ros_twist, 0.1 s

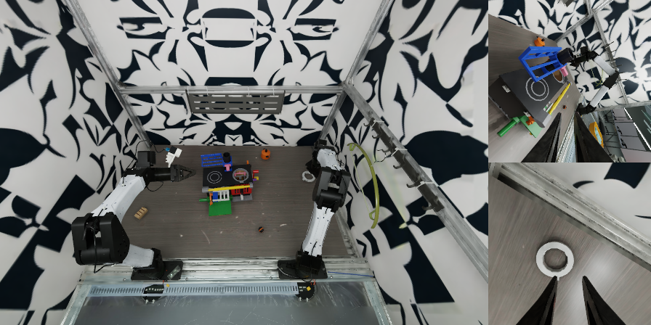R 457 -461 69, 15 -22 -96, -86 -52 -1, 35. L 330 165 260, 26 -93 -26, -47 -36 81, 21. Camera -129 -46 891, 63 -2 -77, -1 -100 1

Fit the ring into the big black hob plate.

right_twist: {linear: {x: -0.005, y: -0.012, z: -0.051}, angular: {x: 0.02, y: 0.05, z: 0.02}}
right_gripper: {position: 0.035}
left_twist: {linear: {x: 0.000, y: 0.000, z: 0.000}, angular: {x: 0.00, y: 0.00, z: 0.00}}
left_gripper: {position: 0.022}
